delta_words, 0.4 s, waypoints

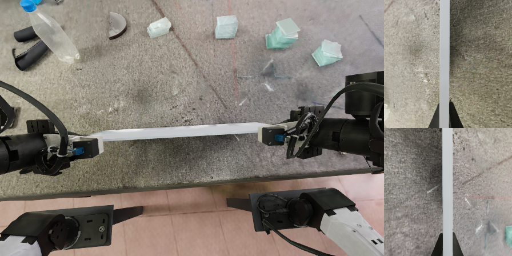R 209 398 155, -42 81 41, -5 -47 88, 6. L -230 396 123, 38 82 43, 6 45 -89, 6. Camera 541, 3 93 36, 100 -3 0

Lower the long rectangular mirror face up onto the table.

R left 2 up 3 near 3 tipnear 1 ccw 1 tipleft 1 close 6 L right 2 up 4 away 1 tipaway 1 cw 1 tipright 1 close 6
